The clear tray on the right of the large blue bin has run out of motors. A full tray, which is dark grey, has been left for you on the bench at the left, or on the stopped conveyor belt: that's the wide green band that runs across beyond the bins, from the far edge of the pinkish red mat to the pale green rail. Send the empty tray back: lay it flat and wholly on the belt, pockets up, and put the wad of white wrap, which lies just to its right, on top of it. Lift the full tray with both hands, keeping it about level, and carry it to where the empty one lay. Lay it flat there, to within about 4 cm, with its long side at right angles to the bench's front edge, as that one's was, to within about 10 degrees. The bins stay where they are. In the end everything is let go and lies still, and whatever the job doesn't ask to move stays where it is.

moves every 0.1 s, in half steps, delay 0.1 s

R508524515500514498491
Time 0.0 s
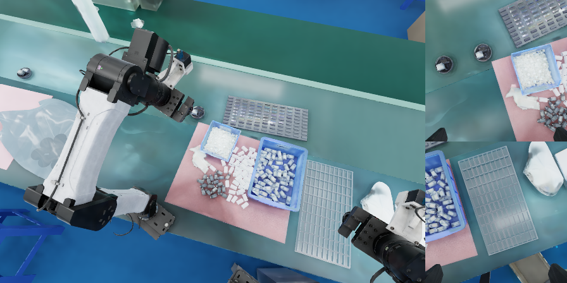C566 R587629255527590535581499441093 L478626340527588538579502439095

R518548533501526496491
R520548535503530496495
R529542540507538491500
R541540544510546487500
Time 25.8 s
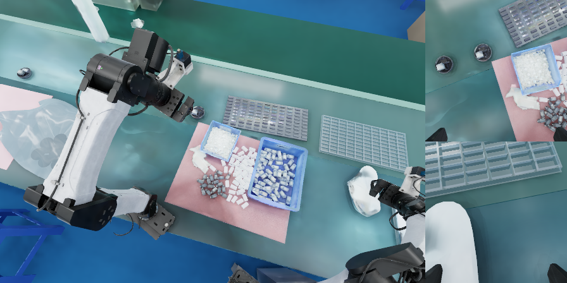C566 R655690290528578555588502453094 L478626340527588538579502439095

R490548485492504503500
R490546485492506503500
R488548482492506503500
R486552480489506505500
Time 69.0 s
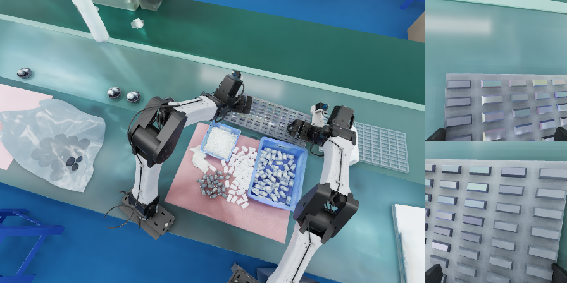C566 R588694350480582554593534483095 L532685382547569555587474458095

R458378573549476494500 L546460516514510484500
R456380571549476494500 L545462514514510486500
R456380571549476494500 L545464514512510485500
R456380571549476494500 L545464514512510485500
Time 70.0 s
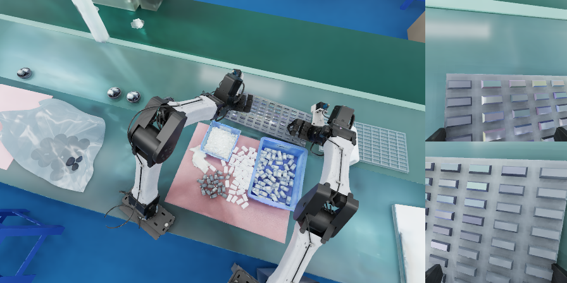C566 R588694351480582554593534483095 L532684383548567556587474458095

R456380571549476494500 L543470510510510485500
R456380571549476494500 L543470510510510485500
R500500500500500500500 L500500500500500500500
hold
R497496504
R502486516508498497500
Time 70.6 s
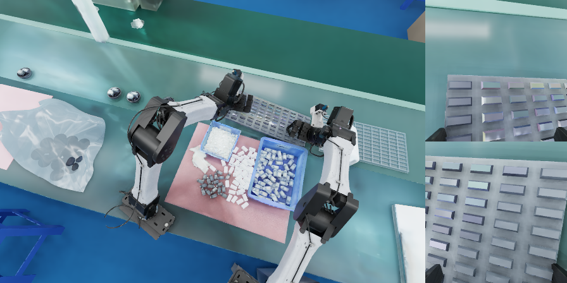C566 R588695349479583552592535481095 L532684383548568556587474457095

R502486516509498495500
R489482519510494499500 L519480509509504491500
R477480521512490504500 L536462515516508484500
R477480521512490504500 L532486514514506486500
R479480521512490504500 L527510512511506489500
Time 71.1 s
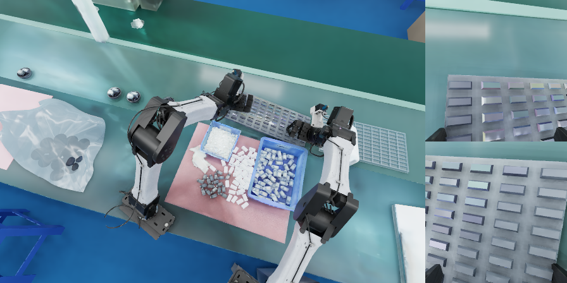C566 R588695349479583552592535481095 L533682384550565558586473457095

R479480521512490504500 L520540505507506493500
R477480523514490502500 L514568500503506496500
R477480523514490502500 L512578498500506498500
R479480523514490502500 L512580498498506500500
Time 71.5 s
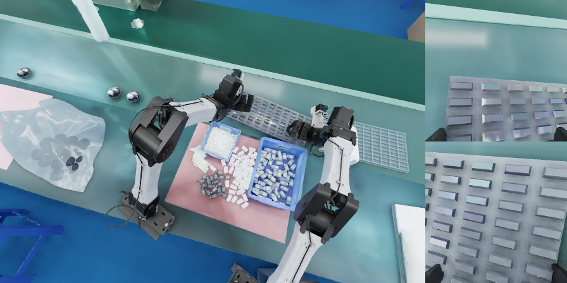C566 R588695349479583552592535481095 L533686385551563559585473456095

R479480523514490502500 L508584489494506503500
R479480523514490502500 L502590482489506507500
R479482523514490502500 L493590479483504510500
R479480523514490502500 L487588478478502513500
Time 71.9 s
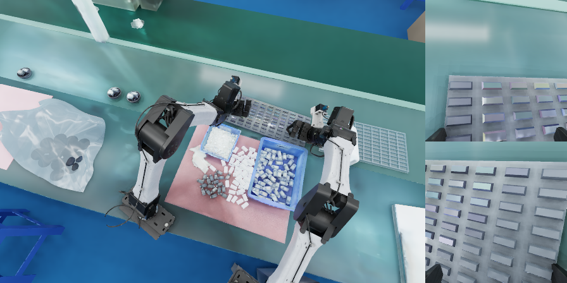C566 R588695349479583552592535481095 L532694384549566557586474456095

R479480523514490502500 L481586473472504516500
R479480523514490502500 L476596467465506520500
R479482523514490502500 L476596467461510521500
R479482523514490502500 L474596464457514521500
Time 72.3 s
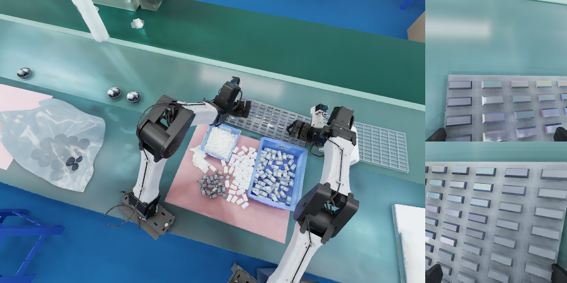C566 R588695349479583552592535481095 L532694384548569554586474456095

R479482523514490502500 L475594462455516520500
R479482523514490502500 L475596462455516520500
R479482523514490502500 L480582469461516517500
R479482523514490502500 L487568474468514512500
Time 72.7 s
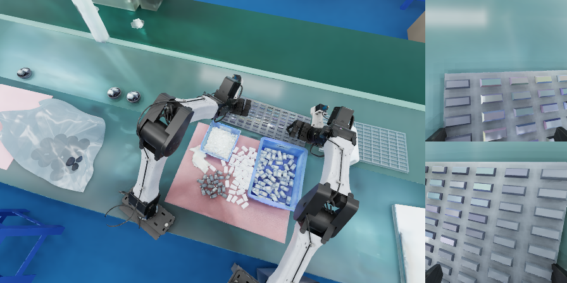C566 R588695349479583552592535481095 L532695384549574546585473454095

R480478526514490502500 L495552477475512507500
R480476528516490500500 L501540480481510504500
R482474528516490500500 L506530483486510500500
R482474528516490500500 L508522483490510499500
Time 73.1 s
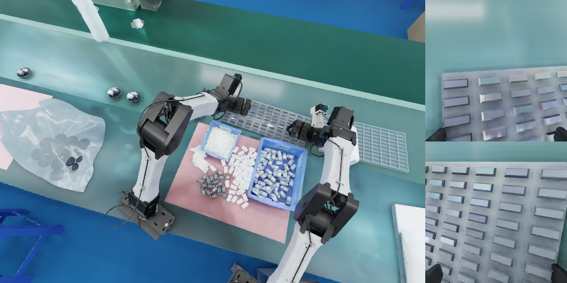C566 R588695349479583552592535481095 L532695383549576543584473452095

R482474528516490500500 L510522483490510499500
R484472530518490500500 L512516485490510497500
R484470532518490498500 L513512490492510497500
R486468532518490498500 L515506490495510495500
R485466534520490499500 L519500492495510493500
R487464535520490499500 L519498494497510494500
R487464535521490497500 L521496495497510492500
R489462537523490497500 L521492497499510492500
R489462537523490497500 L521494497499510492500
R489462537523490497500 L521494497499510492500
R489462537523490497500 L521494497499510492500
R489462537523490497500 L521494497499510492500
R489462537523490497500 L521494497499510492500
R489462537523490497500 L521494497499510492500
R489462537523490497500 L521494497499510492500
R489462537523490497500 L521494497499510492500
R489462537523490497500 L521494497499510492500
R489462537523490497500 L521494497499510492500
R489462537523490497500 L521494497499510492500
R489462537523490497500 L521494497499510492500
R489462537523490497500 L521494497499510492500
R500500500500500500500 L500500500500500500500
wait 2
R499498504
R501498506503502496500 L498508502498502502500
R501498506501504496500 L494516501496502501500
R501500506501506494500 L494522503494502503500
R501500504499506494500 L494522503494502503500
R503500504499508492500 L489520505489504505500
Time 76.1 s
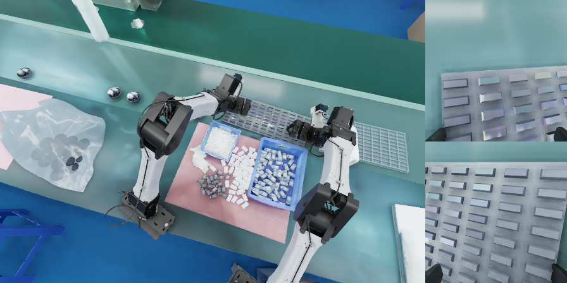C566 R588695349480583552592535480095 L532695383549576543584473452095

R505500507499510490500 L485520506487504506500
R505502507497512490500 L483518508485504506500
R507502507497512490500 L479520509485504506500
R507500505497512490500 L478522511485502506500
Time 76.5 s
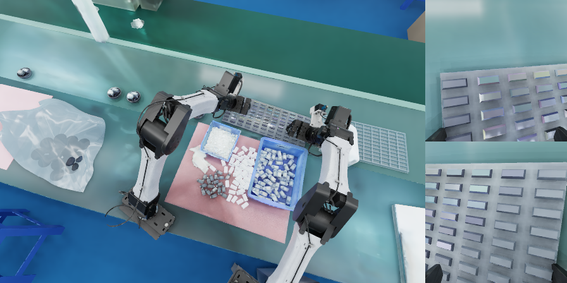C566 R588696349485585551592531476095 L532693383550578539583471452095

R508502503497510492500 L476524511487502508500
R508500503499508492500 L476528511489500509500
R508500503501506494500 L478532511491500509500
R508500501501506496500 L478534513493498507500
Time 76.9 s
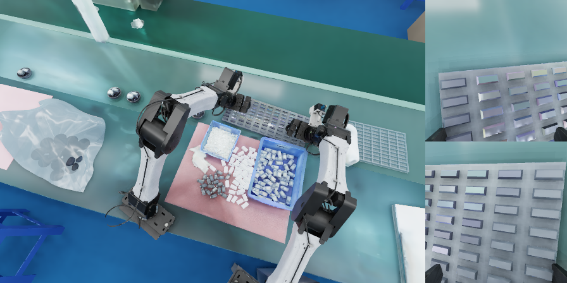C566 R588696349487585551592529474095 L532692383550579536582470451095

R508500501501506496500 L478534513493498507500
R508500501501506496500 L478534513493498507500
R508500501 L478530511495496507500
R506498501 L480518512497496506500
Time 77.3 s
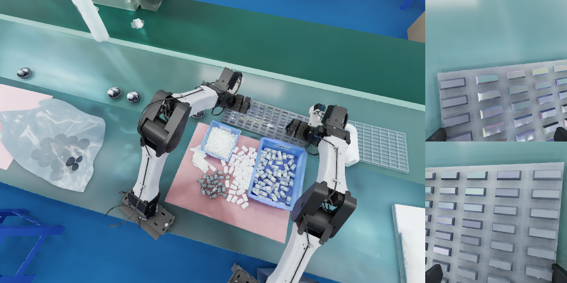C566 R588696350489585551592529473095 L532694383551580533581469451095

R506498499 L480516512499494506500
R506500499 L480514512499494506500
R506498499 L483514510501494506500
R506498499 L483514510501494506500
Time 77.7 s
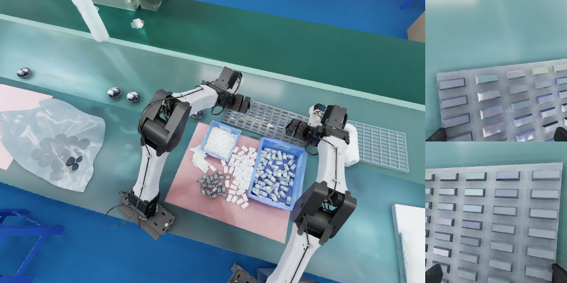C566 R588696350489585551592528472095 L532694383551580532581468451095

R506498499 L483514510501494506500
R506500499 L483514508501494506500
R506498499 L485512506501494506500
R506498499 L485510504499494506500
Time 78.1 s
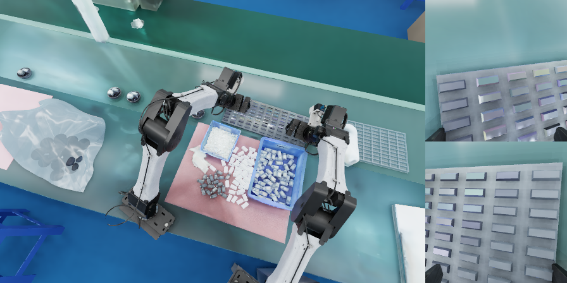C566 R588696350489585551592528472095 L532695384551580533581468450095

R504498499 L486508502499496506500
R506498499 L486508500499496506500
R504498499 L488508500499496506500
R504498499 L488506498499496506500
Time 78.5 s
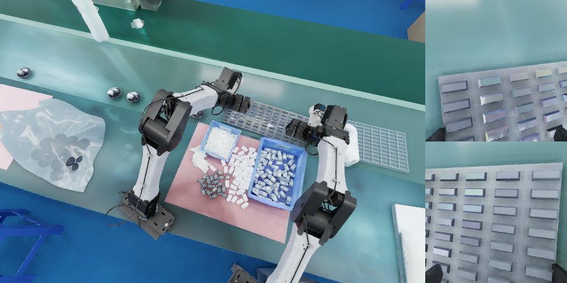C566 R588696350489585551592528472095 L531695384550580534582470451095

R504500499 L490506497
R504498499 L493506495
R504500499 L495504495
R504500499 L497504494
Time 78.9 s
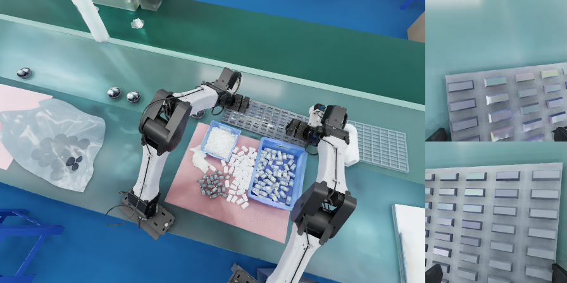C566 R588696350489585551592528472095 L530695384548581534583471452095

R504500501 L499502496
R504500501 L499502496
R504498501 L499502496
L499502496
L499502496
L499502496
L499502496
L499502496
L499502496
L499502496
R504498501500498498500 L505502495
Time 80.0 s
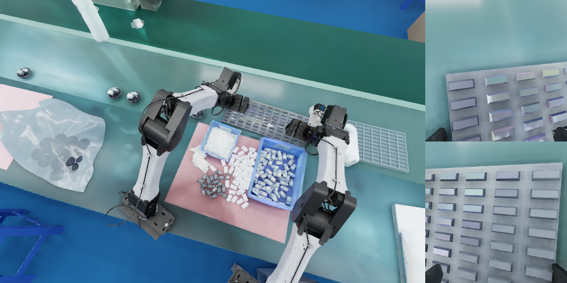C566 R587696349489585551592528472095 L530695384548581534583471452095

R504500503 L509502493
R503500504 L511502493
R503500506 L513502494
R501500508 L517502492
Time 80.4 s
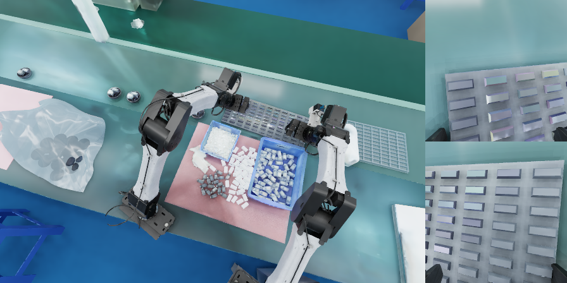C566 R587696349489586550592528472095 L530696384547581535583472452095

R497500510 L521500493
R494500511 L523500491
R492500511 L528500489
R490500513 L528500489
